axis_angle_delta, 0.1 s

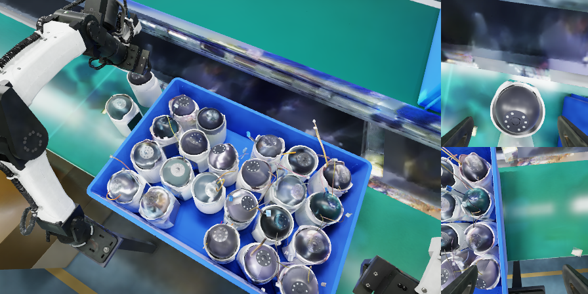R 228 -329 270, 46 -4 -89, -8 -100 0, 91. L 472 428 170, 46 9 -88, 17 -99 -1, 92. Camera 117 -60 735, 37 20 -90, 48 -88 0

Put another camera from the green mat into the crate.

right position: -0.2 0.1 0.0; rotation: 0.28 0.51 0.81 0.4; gripper: 9.1
left position: 0.3 -0.3 -0.2; rotation: -0.75 -0.30 -0.59 1.1; gripper: 9.2
